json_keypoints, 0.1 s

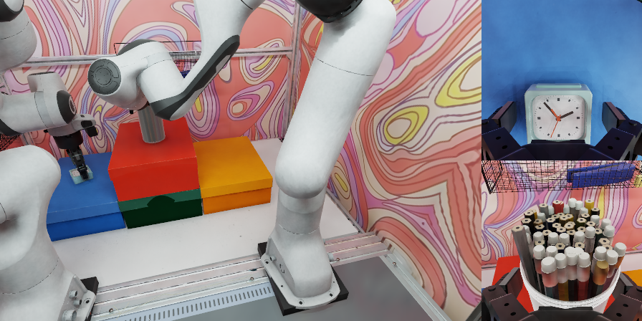R 415 49 360, 87 -13 -47, -14 -99 0, 85. L 414 299 141, 1 -2 -100, -91 -41 0, 85. Camera -460 -37 644, 83 -21 -52, -25 -97 0
{"right": {"points": [310.6, 64.7, 416.0, 423.1, 101.2, 359.6, 407.8, -2.7, 359.8]}, "left": {"points": [412.6, 302.0, 261.2, 366.3, 277.4, 141.2, 461.8, 320.7, 141.3]}}

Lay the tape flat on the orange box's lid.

{"right": {"points": [310.4, 62.4, 420.5, 422.5, 99.1, 363.7, 407.5, -4.8, 363.8]}, "left": {"points": [412.4, 301.9, 261.3, 366.2, 277.4, 141.3, 461.7, 320.6, 141.4]}}
